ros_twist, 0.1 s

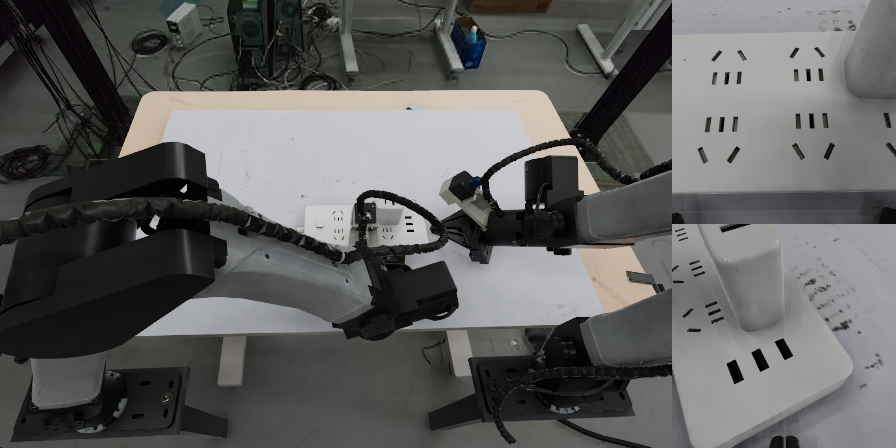R 256 -194 25, 36 73 -57, 89 -45 -2, 3. L 204 -47 19, 76 2 -65, 0 -100 -2, 91. Camera -72 10 559, 54 -4 -84, -4 -100 2

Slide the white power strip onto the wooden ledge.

right_twist: {linear: {x: 0.030, y: 0.047, z: -0.012}, angular: {x: 0.02, y: 0.03, z: -0.01}}
right_gripper: {position: 0.002}
left_twist: {linear: {x: 0.042, y: 0.028, z: 0.019}, angular: {x: -0.06, y: 0.01, z: -0.04}}
left_gripper: {position: 0.092}
